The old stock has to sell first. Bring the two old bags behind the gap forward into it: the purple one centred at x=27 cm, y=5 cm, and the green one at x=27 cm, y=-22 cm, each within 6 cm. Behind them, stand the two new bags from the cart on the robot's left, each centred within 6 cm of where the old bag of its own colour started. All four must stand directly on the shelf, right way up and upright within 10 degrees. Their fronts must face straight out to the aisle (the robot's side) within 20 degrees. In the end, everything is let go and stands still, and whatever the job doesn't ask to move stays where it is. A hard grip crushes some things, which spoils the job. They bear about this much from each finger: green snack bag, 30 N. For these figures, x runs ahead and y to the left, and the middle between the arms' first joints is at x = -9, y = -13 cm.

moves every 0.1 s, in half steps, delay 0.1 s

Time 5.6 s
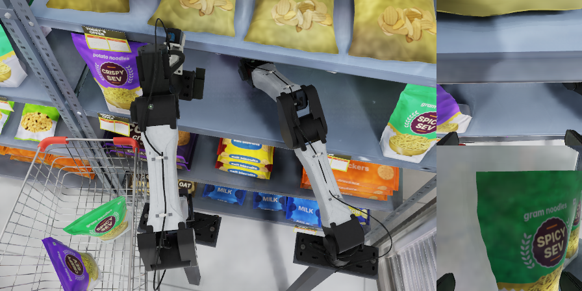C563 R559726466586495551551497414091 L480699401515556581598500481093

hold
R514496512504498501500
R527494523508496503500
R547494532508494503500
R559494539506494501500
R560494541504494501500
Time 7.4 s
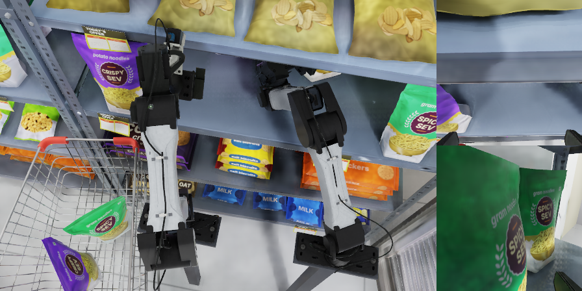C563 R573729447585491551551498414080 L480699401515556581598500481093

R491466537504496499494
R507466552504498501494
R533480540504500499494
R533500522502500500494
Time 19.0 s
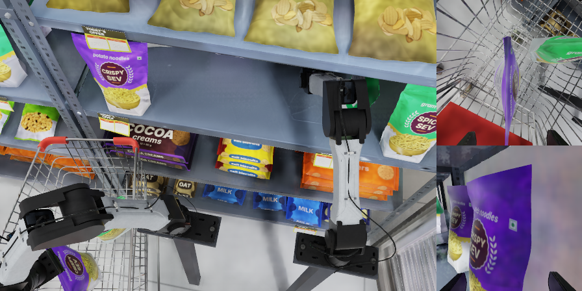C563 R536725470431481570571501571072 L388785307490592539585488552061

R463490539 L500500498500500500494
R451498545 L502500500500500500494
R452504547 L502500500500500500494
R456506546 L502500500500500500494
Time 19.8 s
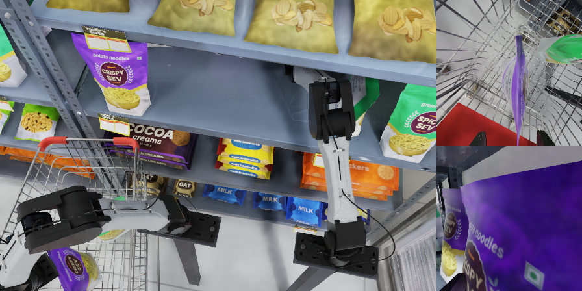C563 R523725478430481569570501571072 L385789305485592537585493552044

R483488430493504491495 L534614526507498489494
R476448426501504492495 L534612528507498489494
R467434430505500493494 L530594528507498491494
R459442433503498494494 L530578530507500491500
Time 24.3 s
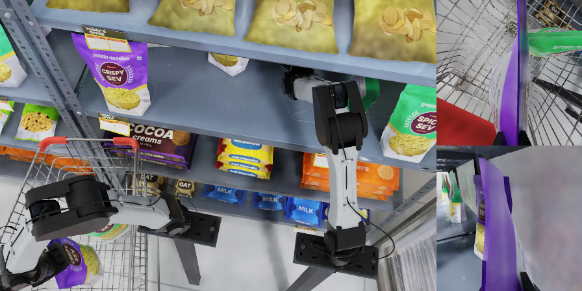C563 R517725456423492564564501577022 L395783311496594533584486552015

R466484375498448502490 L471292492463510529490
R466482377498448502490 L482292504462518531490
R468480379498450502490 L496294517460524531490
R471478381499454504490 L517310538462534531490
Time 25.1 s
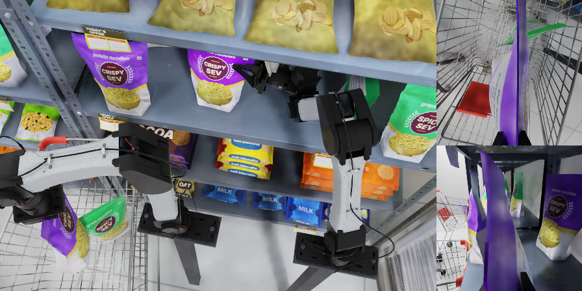C563 R511725425405491531531501595022 L407734329492599508598506521015

R487472443501484504490 L572402606486564530490
R491476461502488504490 L583424610491566527490
R493478475502492504490 L591442609497568523490
R493486481501494504490 L606462599500568518490
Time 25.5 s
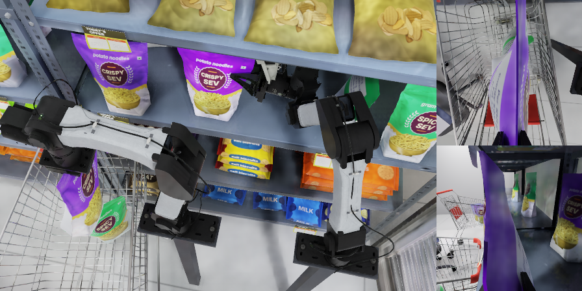C563 R509725419404491526526501597022 L423723351488599508597513479015

R494494483501494504490 L618478590502568514490
R494498485501496504490 L632490572505572509490
R494502489 L643496558507576507490
R495502493498498502540 L656502538512586498490
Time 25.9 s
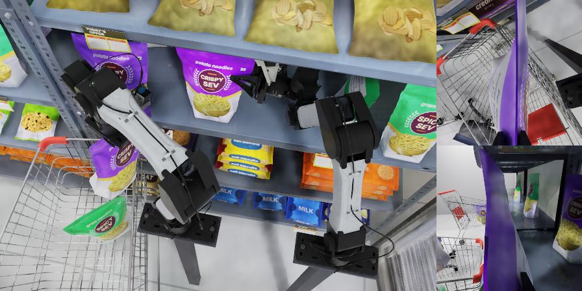C563 R509725417403490524524500597022 L446722368492599513576514437015

R495502495498498502540 L667506527515594488490
R495502495498498502529 L665512509517602474490
R497502494 L663516499517608461490
R495504495 L638518490514602456490
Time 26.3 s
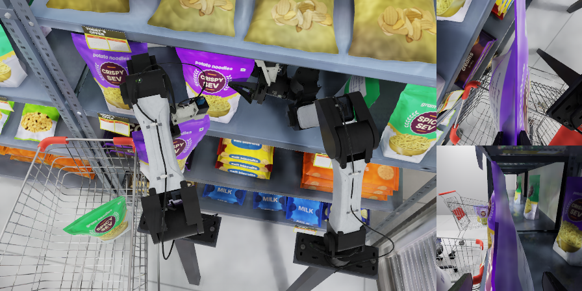C563 R509725417403489524524499597062 L474727372511598514533510406015

R496506497 L622518488512594452490
R498506496 L581516490505568463490
R500508498 L554516493501548476490
R500510500 L528502500504526485490
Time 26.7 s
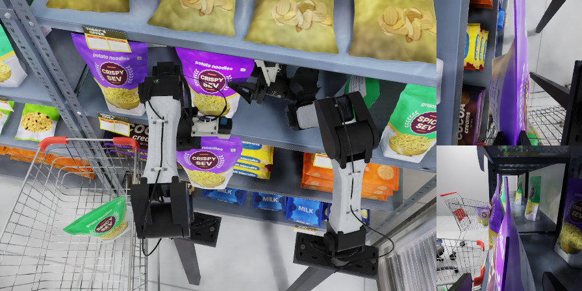C563 R509724416403489523523500597062 L490734368535594501492504400014

R500510500 L517492504509514491490
R500508500 L511484509511508491490
R500506500 L511484509511506491490
L511484507511504493490
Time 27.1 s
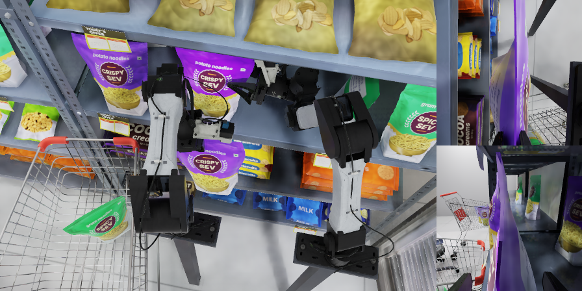C563 R509725416403489523523501597062 L492735368537593497485502401014

L511484507509504493490
L509484507509502493490
L507486505507502495490
L503488506508502497490
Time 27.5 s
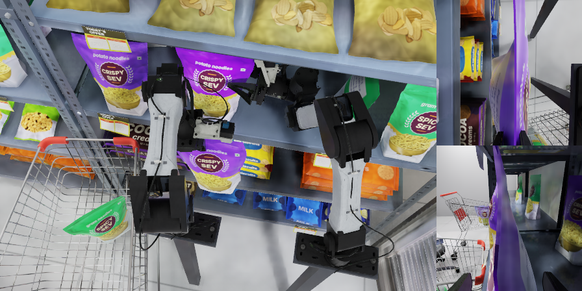C563 R509725416403489523523501597062 L493735368539592498484504401014

L501490506
L499492506
L499494506
L499494506
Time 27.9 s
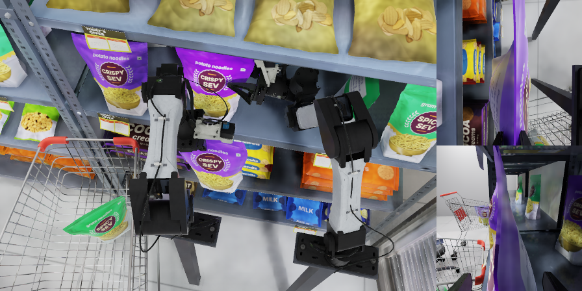C563 R509725416403489523523501597062 L493734368540592499483506402014

L499496504
L500496502
L500498502
hold
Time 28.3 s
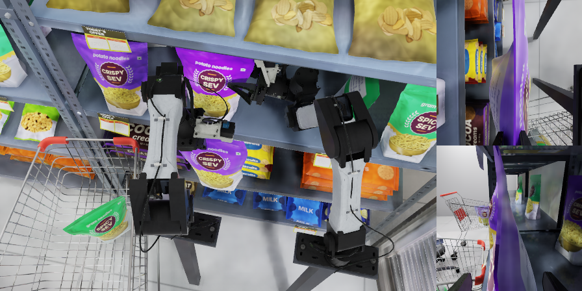C563 R509725416403489523523501597062 L493733368540592500483507402014

hold
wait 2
R525500491500504498500
R548500482502508498500
R583494459505512495500
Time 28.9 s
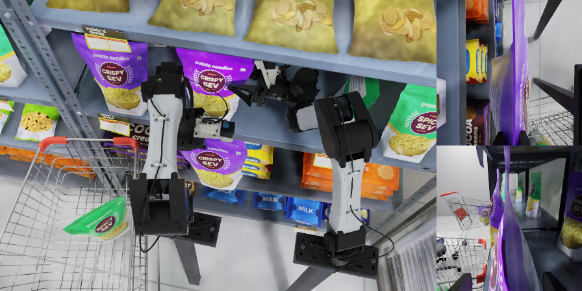C563 R509728415403490524524504597062 L493733368540592500483507402014

R614474443515514494500
R610464411523504487500
R592474385526494481500
R560488367525484477500
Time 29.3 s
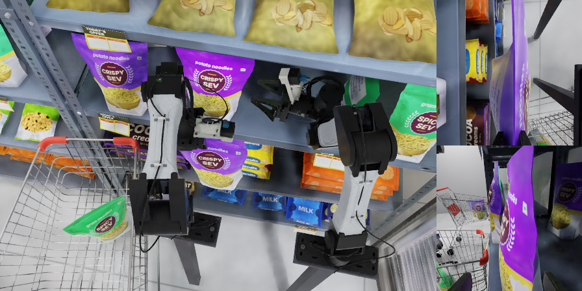C563 R526730405405495531531504595062 L493733368540592500483508402014

R538496360529480476500
R515504363530484480500
R503510370532490482500
R482520389522494485500
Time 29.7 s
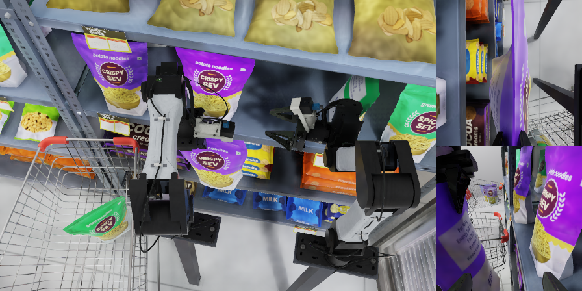C563 R532733382403506525525502597062 L493733368540592500483508402014

R463524404517496488500
R449516432513492492500
R444510453508490497500
R465500482508496499500
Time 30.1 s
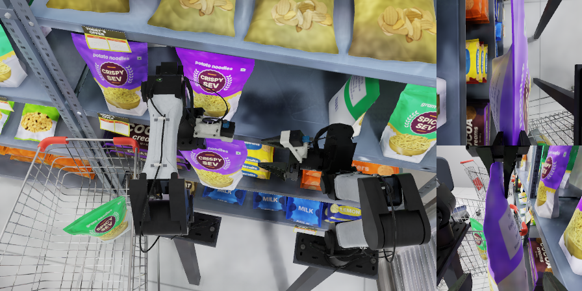C563 R525737364402509518517495598062 L493733368540592500483508402014

R486502498
R499500506498506498500
R501496506
R501496504
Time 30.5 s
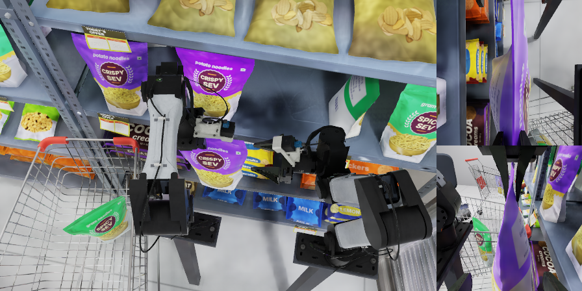C563 R522738363402510516516492598062 L493733368540592500483508402014

R500494502
R500494502
R500494502
hold
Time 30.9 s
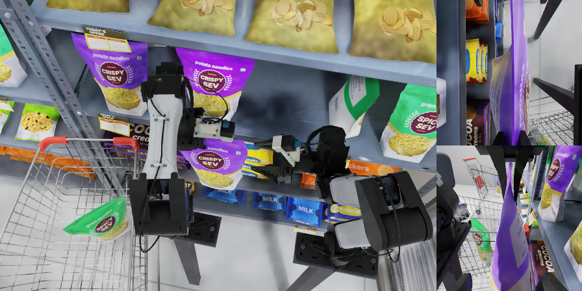C563 R522738363402510518517492598062 L493733368540592500483508402014

hold
hold
hold
R479504513498508500500
R459508525498518498500
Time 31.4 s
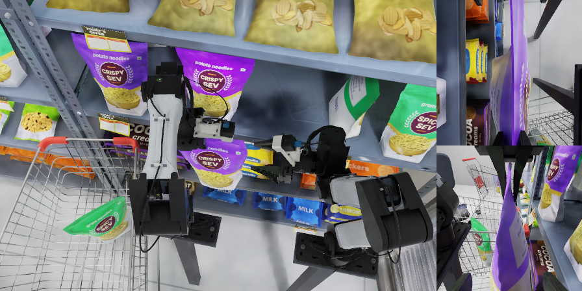C563 R522737363402510517517492598062 L493733368540592500483508402014

R441516526496516497495
R433518525496514497495
R436508518500504500492
R439500512502498502495
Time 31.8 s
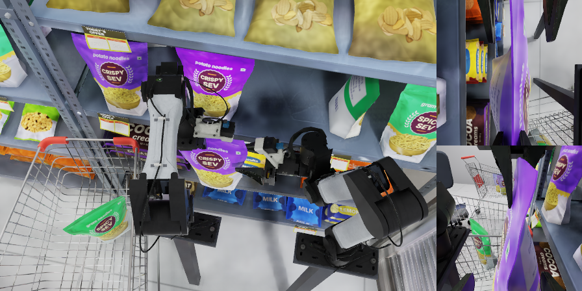C563 R511740363402511518517493598056 L493733368540592500483507402014

R463498511502498502489
R483496510502500500491
R493496509
R495494505
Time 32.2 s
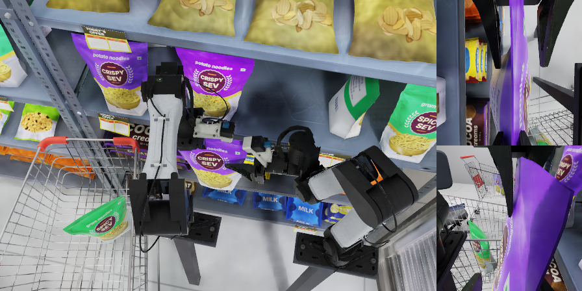C563 R506740364402511518517493598045 L493733368539592500483507402014

R494494503
R494494503
R496496502502500502460
R498498502502500502460
